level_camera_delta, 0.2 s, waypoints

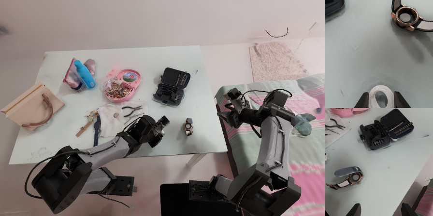R 261 635 319, -53 65 54, 72 0 69, 54. L -9 788 272, 53 75 40, 60 0 -80, 33. Camera 827, 0 89 46, 100 0 0

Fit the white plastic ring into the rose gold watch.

R500500500500500500501 L504484504502500498496
